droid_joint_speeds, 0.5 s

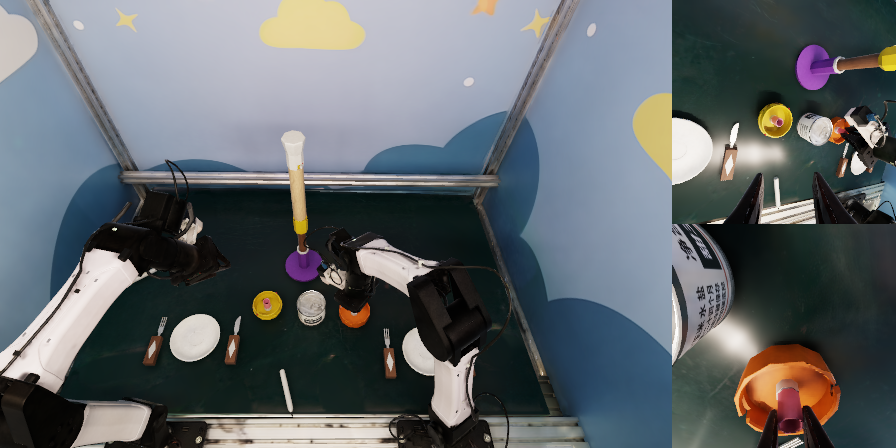R joints 32 110 77 -57 1 -20, 295 -124 48, 0 -1 -100, 78 -62 1, 17. L joints -11 78 76 -62 18 -34, 293 185 227, 34 -39 -86, 21 -86 47, 38. Camera -125 -53 885, 64 -2 -77, -1 -100 2

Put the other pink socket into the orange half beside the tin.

[-0.01, 0.00, 0.00, 0.00, -0.01, -0.01, 0.40, 0.00, 0.00, 0.00, 0.00, 0.00, 0.00, 0.44]
